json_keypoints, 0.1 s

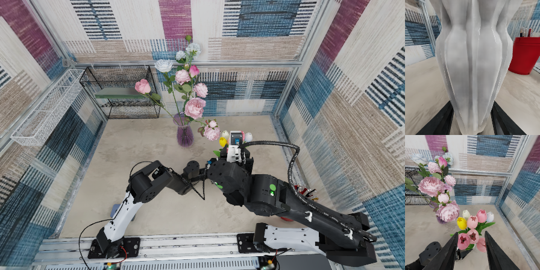R 234 -170 379, 97 -11 -22, -9 -99 7, 43. L 314 -188 61, 22 -97 -3, -98 -22 1, 54. Camera -87 -60 857, 62 -2 -79, -3 -100 -1
{"right": {"points": [117.3, -157.0, 405.2, 236.5, -138.6, 376.3, 230.6, -201.1, 380.9]}, "left": {"points": [287.8, -70.6, 65.2, 278.2, -195.7, 61.5, 350.3, -179.4, 61.1]}}

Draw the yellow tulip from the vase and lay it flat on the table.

{"right": {"points": [117.3, -156.9, 405.3, 236.5, -139.0, 376.3, 230.7, -200.7, 380.9]}, "left": {"points": [263.0, -78.2, 69.2, 291.3, -198.8, 62.9, 346.7, -169.5, 62.2]}}
